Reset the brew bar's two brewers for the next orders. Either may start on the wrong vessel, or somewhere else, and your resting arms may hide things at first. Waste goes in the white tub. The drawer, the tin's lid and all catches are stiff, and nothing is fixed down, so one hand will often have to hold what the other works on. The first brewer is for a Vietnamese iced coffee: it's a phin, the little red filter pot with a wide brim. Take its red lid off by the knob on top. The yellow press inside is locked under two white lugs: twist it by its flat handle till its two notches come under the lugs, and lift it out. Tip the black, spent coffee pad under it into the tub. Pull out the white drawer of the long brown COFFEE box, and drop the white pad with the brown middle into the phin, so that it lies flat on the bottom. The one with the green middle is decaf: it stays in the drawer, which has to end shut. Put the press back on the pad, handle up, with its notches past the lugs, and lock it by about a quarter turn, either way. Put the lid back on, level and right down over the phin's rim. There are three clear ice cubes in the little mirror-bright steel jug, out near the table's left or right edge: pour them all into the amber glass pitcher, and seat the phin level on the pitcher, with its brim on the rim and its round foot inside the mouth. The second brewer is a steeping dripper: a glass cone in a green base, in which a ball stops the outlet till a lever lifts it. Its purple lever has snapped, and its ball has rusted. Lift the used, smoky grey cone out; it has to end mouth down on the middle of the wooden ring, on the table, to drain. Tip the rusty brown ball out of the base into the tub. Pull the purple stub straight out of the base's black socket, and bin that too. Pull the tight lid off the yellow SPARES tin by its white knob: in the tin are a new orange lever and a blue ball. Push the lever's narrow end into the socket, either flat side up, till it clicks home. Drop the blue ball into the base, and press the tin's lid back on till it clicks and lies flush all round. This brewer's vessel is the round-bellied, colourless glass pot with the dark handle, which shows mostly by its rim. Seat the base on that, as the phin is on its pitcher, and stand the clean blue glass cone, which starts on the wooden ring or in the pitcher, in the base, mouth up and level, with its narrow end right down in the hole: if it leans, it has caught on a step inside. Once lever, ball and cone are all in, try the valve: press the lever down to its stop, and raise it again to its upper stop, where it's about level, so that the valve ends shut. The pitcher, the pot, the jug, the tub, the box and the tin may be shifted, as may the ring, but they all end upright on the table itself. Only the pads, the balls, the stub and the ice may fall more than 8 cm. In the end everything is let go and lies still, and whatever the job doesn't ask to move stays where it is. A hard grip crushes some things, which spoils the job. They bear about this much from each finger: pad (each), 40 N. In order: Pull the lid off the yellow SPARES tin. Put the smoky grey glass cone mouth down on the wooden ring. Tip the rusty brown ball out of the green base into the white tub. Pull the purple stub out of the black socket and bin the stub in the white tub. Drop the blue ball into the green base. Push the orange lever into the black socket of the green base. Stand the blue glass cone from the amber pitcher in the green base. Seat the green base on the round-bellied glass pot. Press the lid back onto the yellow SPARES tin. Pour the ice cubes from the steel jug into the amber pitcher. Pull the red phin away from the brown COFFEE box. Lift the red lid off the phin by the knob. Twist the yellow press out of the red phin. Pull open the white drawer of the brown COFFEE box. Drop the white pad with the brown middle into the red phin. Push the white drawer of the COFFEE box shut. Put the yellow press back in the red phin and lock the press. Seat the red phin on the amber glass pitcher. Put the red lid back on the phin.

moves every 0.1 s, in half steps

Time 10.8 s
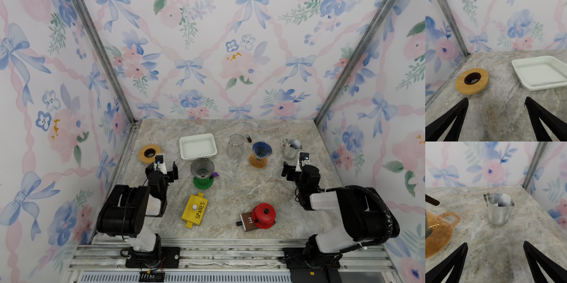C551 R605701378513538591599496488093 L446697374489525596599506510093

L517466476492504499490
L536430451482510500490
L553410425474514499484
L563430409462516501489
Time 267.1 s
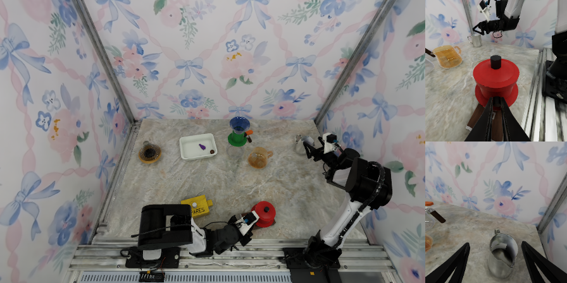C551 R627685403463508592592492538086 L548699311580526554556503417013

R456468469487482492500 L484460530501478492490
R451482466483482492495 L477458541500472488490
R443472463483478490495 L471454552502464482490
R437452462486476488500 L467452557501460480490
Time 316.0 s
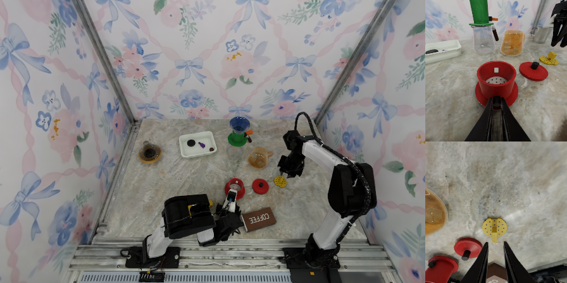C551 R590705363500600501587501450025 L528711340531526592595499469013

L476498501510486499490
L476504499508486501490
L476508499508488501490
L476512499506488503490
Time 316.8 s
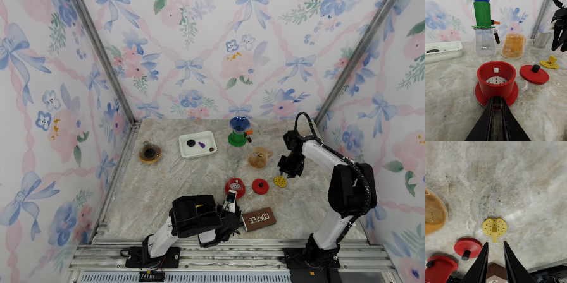C551 R590705363500600501587501450025 L528712341530522593596496471013

L473514495501492510490
L473514493501492510490
L473514493501492510490
L473514493501492510490
L475514495501492508490
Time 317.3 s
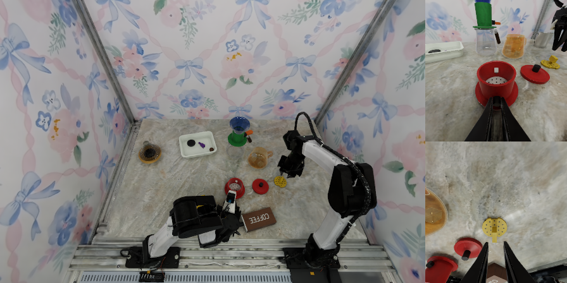C551 R590705363500600501587501450025 L528712340528521594596497472013

L477512497501494508490
L482512500499494506490
L486512500499496506490
L492512501499498506490
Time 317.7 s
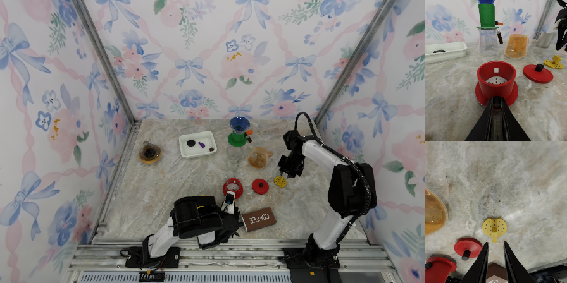C551 R590705363500600501587501450025 L526712340526520594596497474013

L494510501499500506490
L494510501499500506490
L494510501499500506490
L496510499499500506490
L496510499
L496510499
L496510499
L496510499
L496510499
L496510499
L496510499
R497496490504486501506 L496510501497500506518
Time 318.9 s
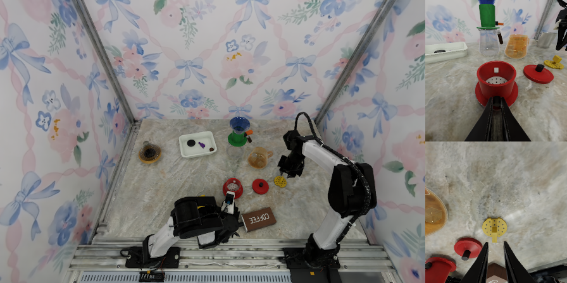C551 R590706363500600501587501450027 L526712340526520594597498474013

R491492479506470503506 L496510501497500506518
R488490469509456507509 L491492481499500504515
R484480470513448508506 L501458464
R479476475518442512508 L504444453496518503500
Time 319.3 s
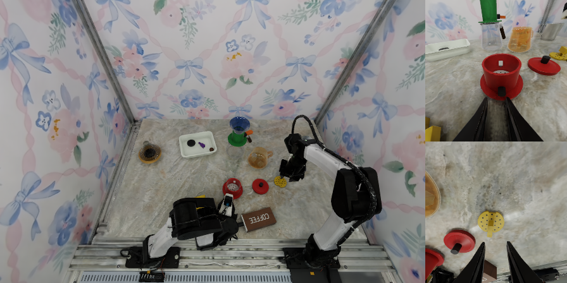C551 R590705358498600501594502466037 L522715337524525594596505474029

R477478477518440512506 L514428452490530503500
R474484473518438512508 L525420460488540498500
R472488473518438512506 L537420461485546494500
R472488473518438512508 L540440454484552498500
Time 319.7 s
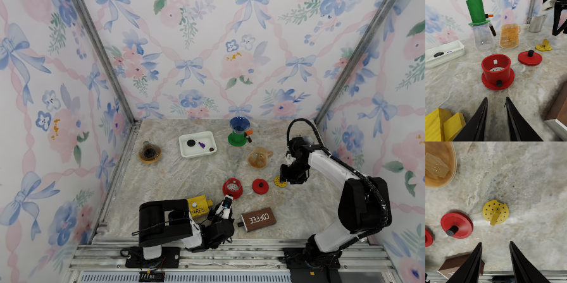C551 R589704353493600505599507492047 L521708330536535587590510458029

R473488475518438512506 L542452452482556500500
R471490476518438512508 L542456452482556500500
R470492474518438512505 L544456450482556500500
R470492472518438514507 L542458452484556500500
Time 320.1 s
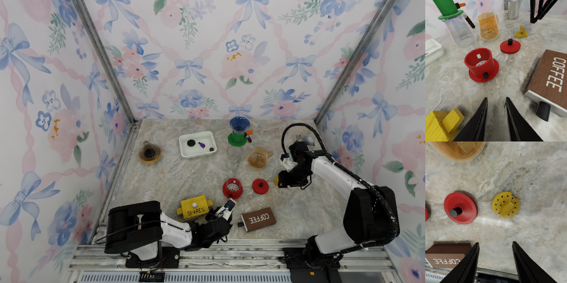C551 R586703348488599507598511519056 L522708323551549571576512436029

R470492474518438514505 L540458450484556498500
R470492474518436514508 L540458450483556496500
R470492472518436514505 L544456450483558496500
R472494469516436514507 L546460452483558494505
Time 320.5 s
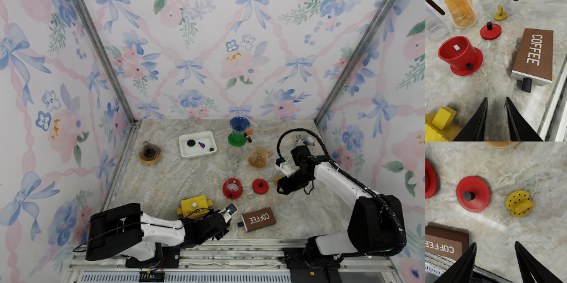C551 R584703343481598508588513545064 L521711315558564550558511419030

R472494469516438514505 L552458451485558492505
R470496468516438514508 L561458454486558486500
R471498465516438514505 L565456455487558481500
R471498465516438514508 L565446471495544476500
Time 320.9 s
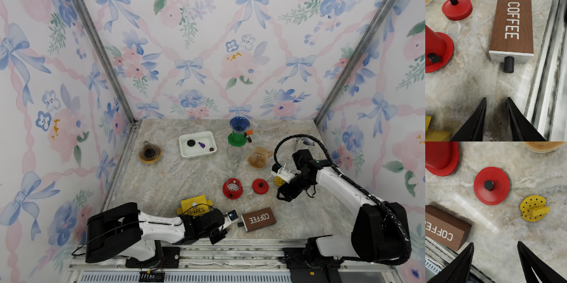C551 R582703339475597507572514568073 L520717308560576527537503407033

R469496466516438516505 L565436487500530472500
R469496466516436516507 L564426500506520467500
R469498464514436516500 L562426508508512467500
R469500460514436516506 L558424513508508469500
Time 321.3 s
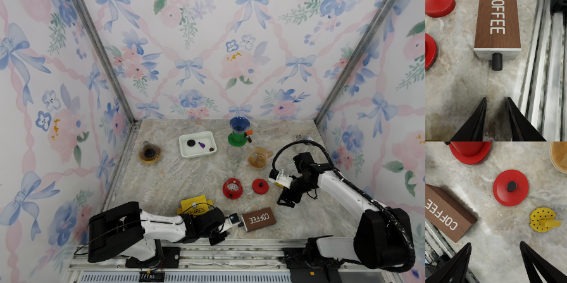C551 R580703335470595506550511586081 L521718305561577519529500404033

R468502456512438515500 L558424515510506468500
R470502454512438515505 L554430515510504468500
R470500454510438515500 L542442515509502473500
R471502451510438517500 L532454512507502479500
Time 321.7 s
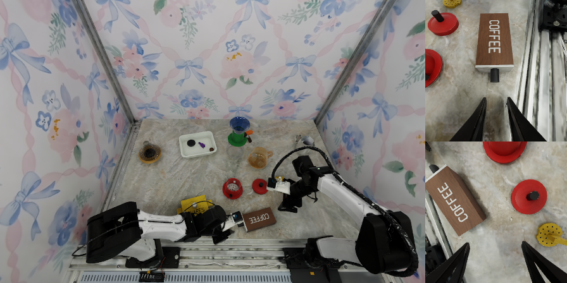C551 R577704331465594502525507597086 L526713306567571519527500404033

R471504449508438515500 L524466511506500485500
R473506449508440515500 L517476508505500489500
R474506455508446515500 L508488503503500494500
R476506459506454513500
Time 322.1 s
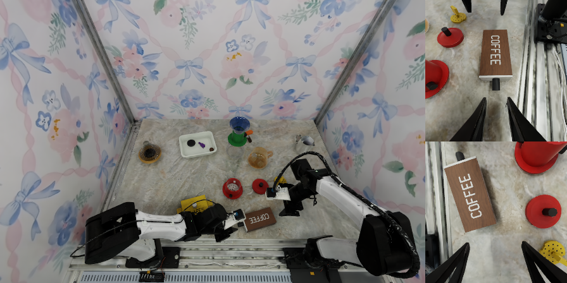C551 R575705327463593496499503600086 L528709307572567520527500404033

R481502466504468512500
R482500468502472512500 L496504499
R483502466502472512500 L496506499
R481504462502468512500 L496506499
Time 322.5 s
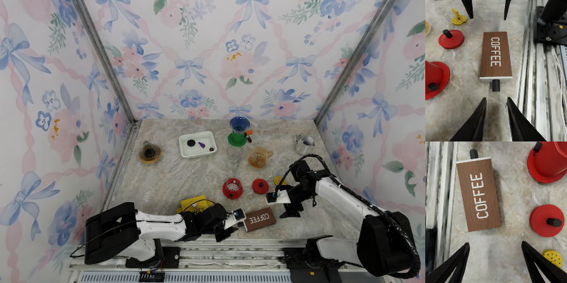C551 R574706325462592494486500599086 L529708307572566520527500404033

R481504460502468512500 L496506499
R484502468499476510500 L496506499
R486500474499484510500 L496506499
R489498477497490508500 L496506499
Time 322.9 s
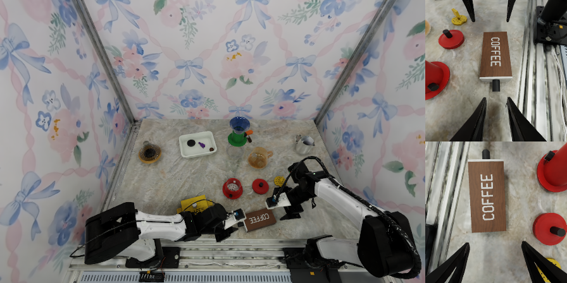C551 R573707323461592492476498597086 L529708307572566520527500404033

R489498477495492509500 L496506499
R489498477495494509500 L496506499
R489498477495496509500 L496506499
R491498479495496507500 L496506499
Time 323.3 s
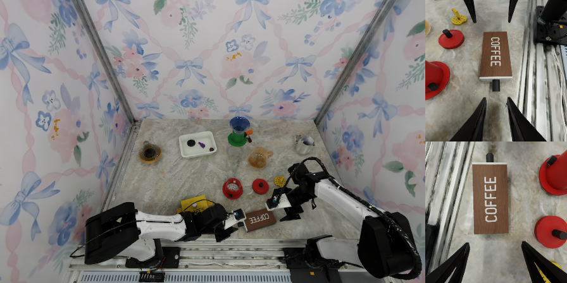C551 R572707321459591491474498597086 L529708307572566520527500404033

R494498487 L496504499
R497498492 L498504500
hold
hold
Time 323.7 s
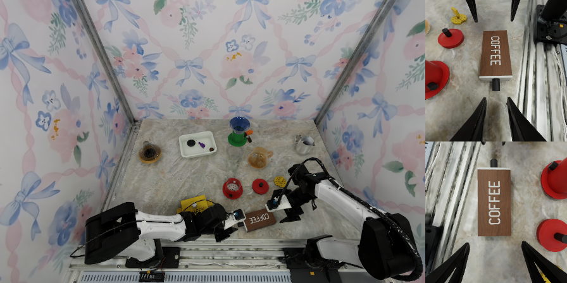C551 R571706320458590489473499596086 L528709307572566520527500404033

hold
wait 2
R490516497 L511512505
R483530494 L521522507
R481532496 L523522509
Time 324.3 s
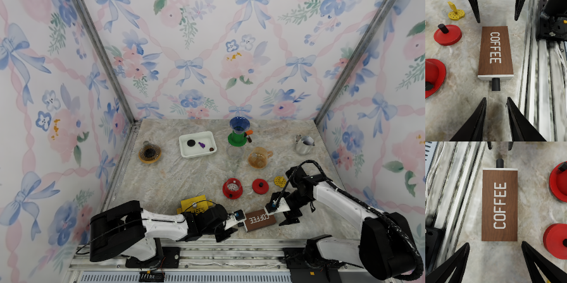C551 R570709317458590486471501596086 L529712307570569519527500404033

R481528509504506499500 L530512510
R482524516506508499500 L536498511503500492500
R484524516504508499500 L538494513503500492500
R488522516504508499500 L536490513503500492500
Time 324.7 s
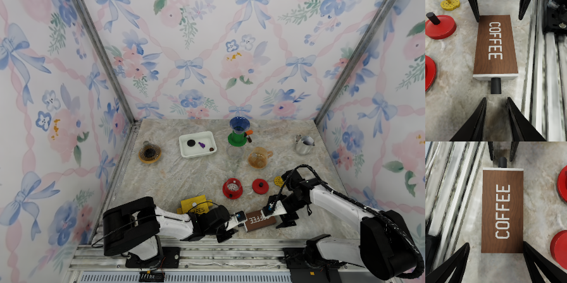C551 R568712316458590487471501596086 L530716308569570519527500404033

R490520515504506499500 L536486513503500490500
R490520515504506499500 L536488511503500492500
R490520515504506499500 L536492509503500492500
R490522515504506499500 L536494509503500494500
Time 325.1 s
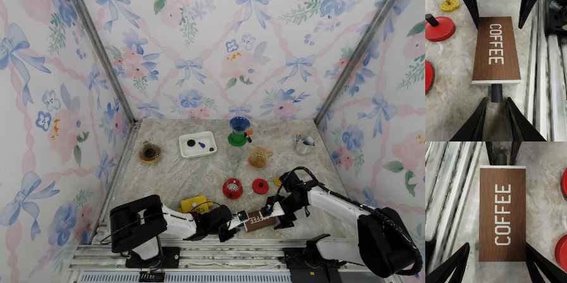C551 R567715316458590487472501596086 L532718308570569519527500404033

R492516515 L530490510503500492500
R494510517 L526486511503498494500
R496506517 L519486508501498494500
R498506514 L519486506
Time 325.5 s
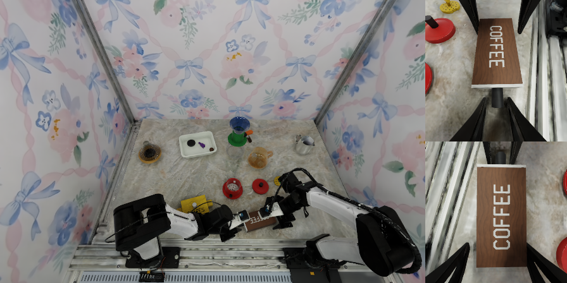C551 R566716316458590488472500596086 L533718309570568520527500404033

R498506512 L519486508
R498506512 L517486508
R499504510 L515488506
R501502508 L508494503
